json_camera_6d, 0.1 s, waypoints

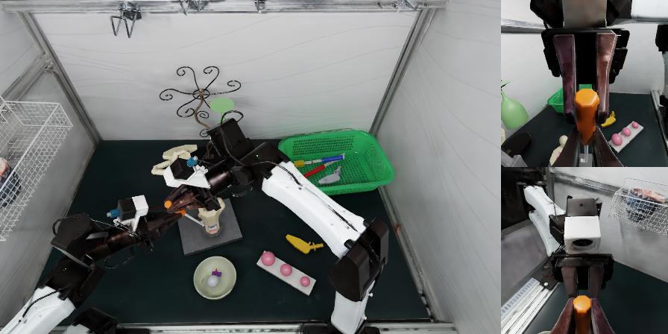R -166 80 612, -87 49 0, -44 -77 46, 16. L -169 103 647, 90 -37 24, 44 77 -46, 15. Camera 878, 0 -65 -76
{"right": {"position": [-0.166, 0.080, 0.612], "rotation": [-0.228, -0.399, -0.888, -0.437, -0.773, 0.460], "gripper": 0.016}, "left": {"position": [-0.169, 0.103, 0.647], "rotation": [0.015, -0.518, -0.855, 0.442, 0.771, -0.460], "gripper": 0.015}}

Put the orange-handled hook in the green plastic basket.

{"right": {"position": [-0.167, 0.080, 0.611], "rotation": [-0.240, -0.396, -0.886, -0.442, -0.768, 0.463], "gripper": 0.000}, "left": {"position": [-0.169, 0.103, 0.647], "rotation": [0.008, -0.522, -0.853, 0.448, 0.764, -0.464], "gripper": 0.039}}
